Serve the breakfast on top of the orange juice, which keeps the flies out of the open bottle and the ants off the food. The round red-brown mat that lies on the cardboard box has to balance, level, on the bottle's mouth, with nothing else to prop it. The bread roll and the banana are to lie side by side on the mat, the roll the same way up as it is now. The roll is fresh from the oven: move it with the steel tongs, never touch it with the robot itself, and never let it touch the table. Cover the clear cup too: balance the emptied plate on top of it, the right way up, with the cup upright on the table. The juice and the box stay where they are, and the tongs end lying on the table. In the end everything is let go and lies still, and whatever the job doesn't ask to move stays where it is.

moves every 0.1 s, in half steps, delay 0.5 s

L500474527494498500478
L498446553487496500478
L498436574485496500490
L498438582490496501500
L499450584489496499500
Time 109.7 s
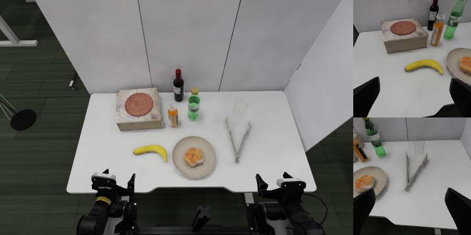C558 R586701309488547588599510508100 L445703313513552585599501484100

L500460586489496499500
L499468590489496499500
L499472590491496499500
L500480592491496499500
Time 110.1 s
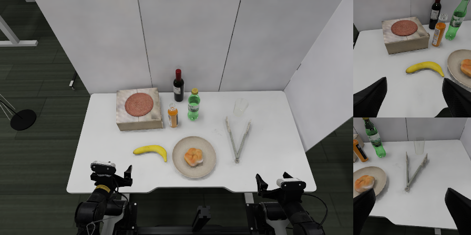C558 R586701309488547588599510508100 L444695322511559580599501485079

L504488593491496499500
L505494595491496499500
L503500596492496500500
L503506596494498500500
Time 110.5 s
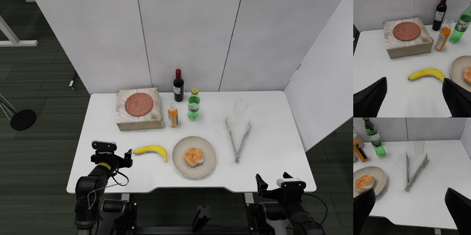C558 R586701309488547588599510508100 L444690335509565575599501487079

L502510594493498498500
L501518592493498498500
L503524591493498498500
L503528591491498499500
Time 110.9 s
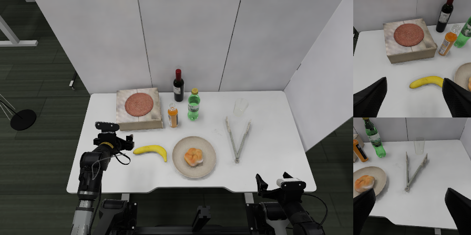C558 R586701309488547588599510508100 L444689350507570571599501489079

L502530587494496500500
L502534585494496500500
L501540584494496500500
L500544582494498500500
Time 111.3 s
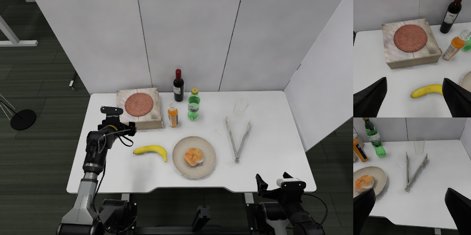C558 R586701309488547588599510508100 L444694364506575565599501490079

L502548579496498499500
L501550577496498499500
L500556575496498499500
L502558573494498500500
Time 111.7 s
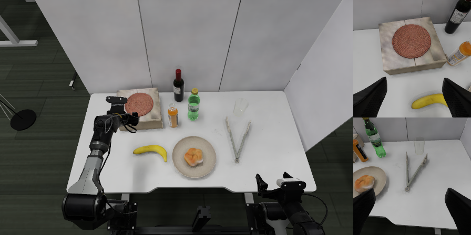C558 R586701309488547588599510508100 L444700378505579561600501491079

L499556565
L498540549497498499500
L500534540497498499500
L499530536
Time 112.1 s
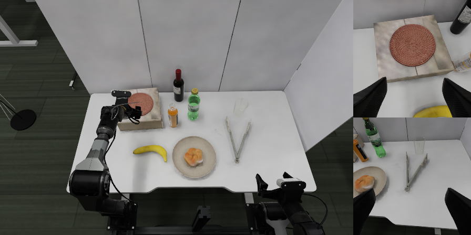C558 R586701309488547588599510508100 L444709389505582557600501491079

L499530532
L498526528500498500500
L498522526
L499516523
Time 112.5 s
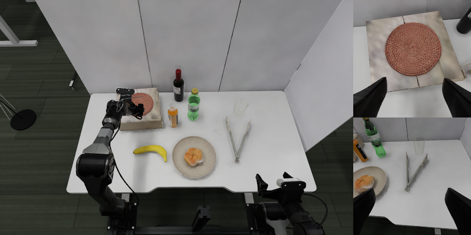C558 R586701309488547588599510508100 L445718397504584554600500491079

L498514521500498500500
L498514520
L500514519
L499516517
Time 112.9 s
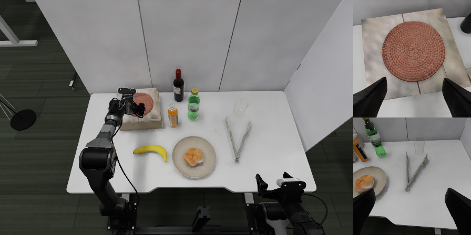C558 R586701309488547588599510508100 L445723401504585552600500491079

L500510515
L500504513
L499500511
L499498511
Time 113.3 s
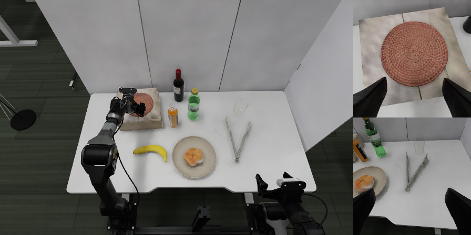C558 R586701309488547588599510508100 L444725403504585552600501491079

L500500508
L500500508
L500502506
L499500504
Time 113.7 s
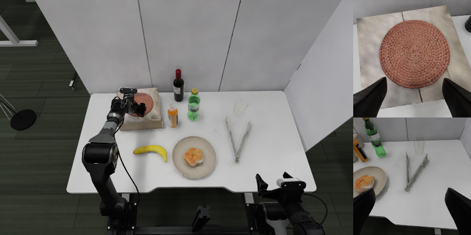C558 R586701309488547588599510508100 L444727403504586552600501491079

hold
hold
hold
hold
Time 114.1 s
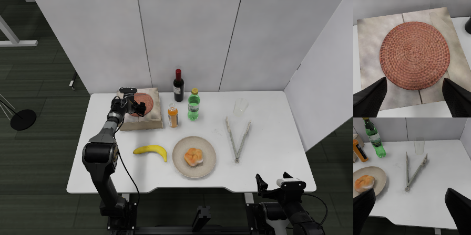C558 R586701309488547588599510508100 L444727404504585552600501492079

L501506529500498500491
L502510560502498499491
L504514572504498499495
L504516572502498499500
L504518572502498499500
L505518570502498499500
L506518572502498499500
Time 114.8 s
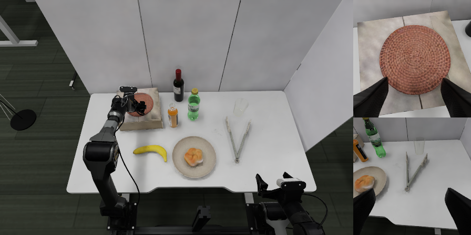C558 R586701309488547588599510508100 L445727410503584554600500493071

L504518574
L505516570500498500500
L506528559
L503540551498498501500
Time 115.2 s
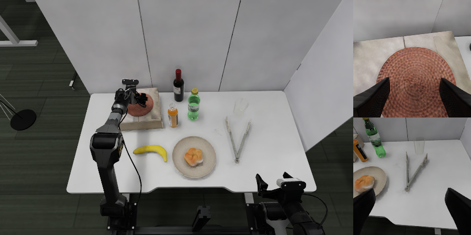C558 R586701309488547588599510508100 L445729424503582557600500495070

L504552532
L503558516
L503538503
L505514503
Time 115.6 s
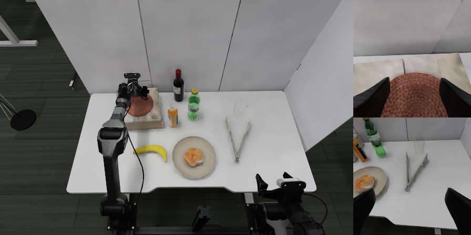C558 R586701309488547588599510508100 L445732437502580560600500496070

L504504480
L503506455
L503506436
L502508426
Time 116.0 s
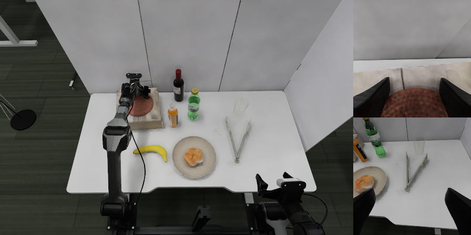C558 R586701309488547588599510508100 L445741442502581558600500497070

L503508424
L503510424
L503508424
L503508424
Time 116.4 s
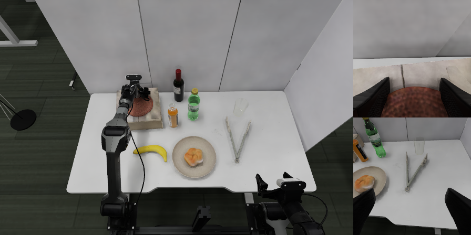C558 R586701309488547588599510508100 L445741438502580560600500497070

L505508444
L506508467
L507472481496504501500
L506436486495506504500
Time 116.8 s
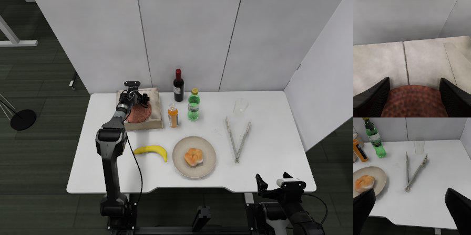C558 R586701309488547588599510508100 L444740427502580561600500497070

L507438469488518510500
L509450455484528516500
L509476441481536519520
L509496436479540519520
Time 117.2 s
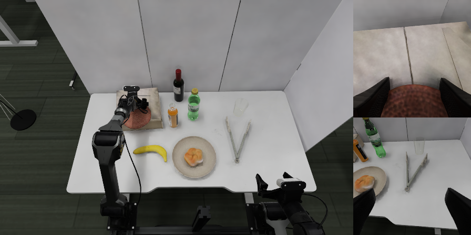C558 R586701309488547588599510508100 L444740421502580560600500497070

L511504434478542517510
L511510429478542515500
L511510429479542513500
L510510430479542513500
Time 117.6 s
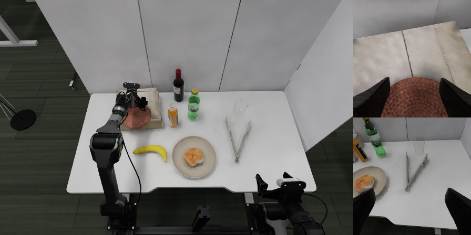C558 R586701309488547588599510508100 L444732417502584555599507485080

L511508429480544510500
L513508429480544510500
L515506426482546508500
L515506426481546506500
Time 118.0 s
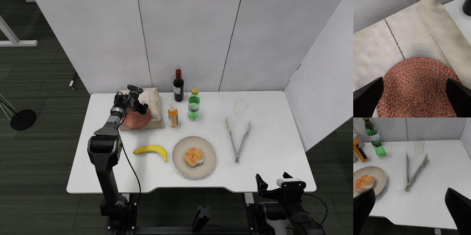C558 R586701309488547588599510508100 L446733408506589545591514462089

L517504426482546503500
L517502428484546501500
L519502427484548501500
L521500426485548498500
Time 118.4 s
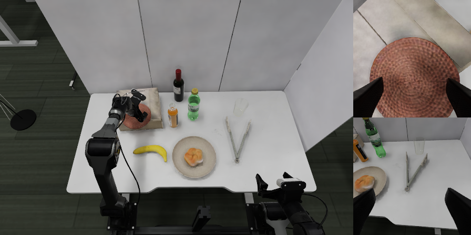C558 R586701309488547588599510508100 L447735399509593535578515440089

L520500424485548498500
L520498424486548496500
L522498424486548494500
L522498424487548493500
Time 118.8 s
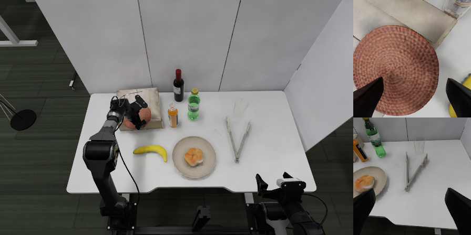C558 R586701309488547588599510508100 L449735389514596525560511421089

L525500425487548492500
L525502432489544491500
L520500443491534492500
L517506453493526492500
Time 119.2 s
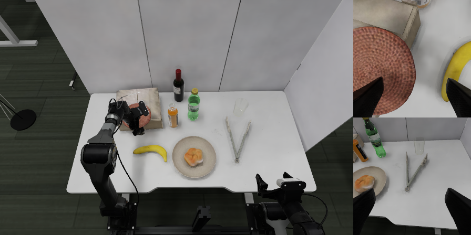C558 R586701309488547588599510508100 L451735380520597515538507408089

L517510459494520494500
L515512462494516494500
L515510466494514494500
L514508472496514493500
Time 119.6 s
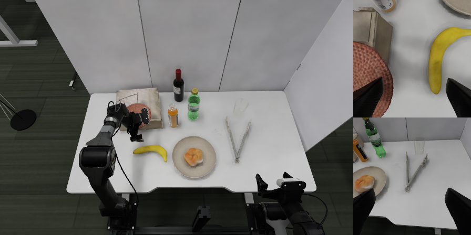C558 R586701309488547588599510508100 L454736372525597506515503401089

L513508475496512495500
L514510472496512495500
L511508476496510495500
L510504480496508495500
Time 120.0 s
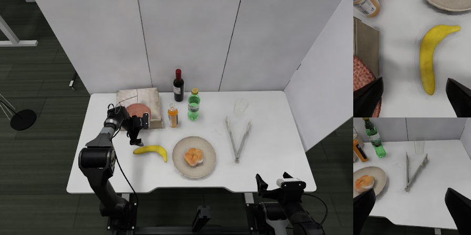C558 R586701309488547588599510508100 L455738368527596502507500400089

L510500484497504497500
L508500487
L508500487
L508500485
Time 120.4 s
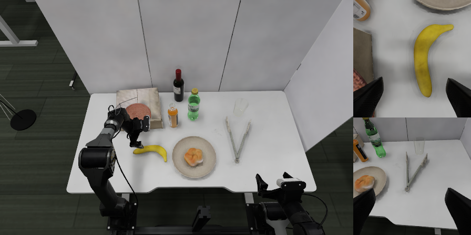C558 R586701309488547588599510508100 L456740365528596500501499400089

L507500487
L506498492
L505498496
L503498497
hold
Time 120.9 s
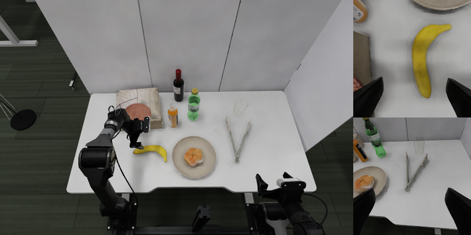C558 R586701309488547588599510508100 L456740365529596499500499400089

hold
hold
hold
L518524497499502498495
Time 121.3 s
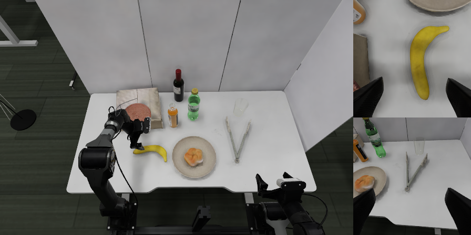C558 R586701309488547588599510508100 L457740364530595499500499400089

L534548496499502498495
L544562499500502500490
L539576503500500500490
L532586503501498502490
L522576504501498502490
L514570506501498502490
L510568505503498501490
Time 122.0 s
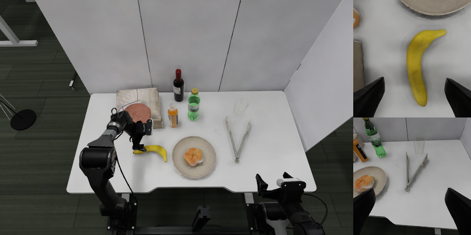C558 R586701309488547588599510508100 L461744362531595497498498400082

L506550505501498502492
L501530504501498502495
L499514504500498500490
L499510503500498500490
